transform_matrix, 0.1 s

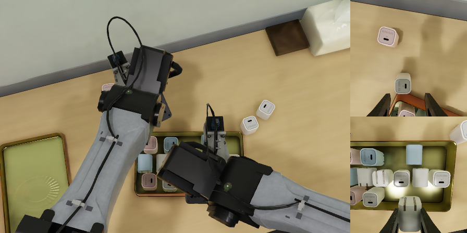R 222 -59 83, 30 -5 -95, -26 -97 -3, 29. L 390 38 79, 35 3 -94, 15 -99 3, 48. Camera 111 41 838, 31 -9 -95, -28 -96 0
right matrix: 0.919 -0.256 0.299 0.222 -0.253 -0.966 -0.051 -0.059 0.302 -0.028 -0.953 0.083; gripper: 0.029
left matrix: 0.924 0.152 0.351 0.390 0.152 -0.988 0.028 0.038 0.351 0.028 -0.936 0.079; gripper: 0.048

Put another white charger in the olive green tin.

right matrix: 0.903 -0.275 0.330 0.223 -0.258 -0.961 -0.096 -0.067 0.344 0.002 -0.939 0.079; gripper: 0.019
left matrix: 0.926 0.162 0.340 0.387 0.153 -0.987 0.055 0.045 0.345 0.001 -0.939 0.072
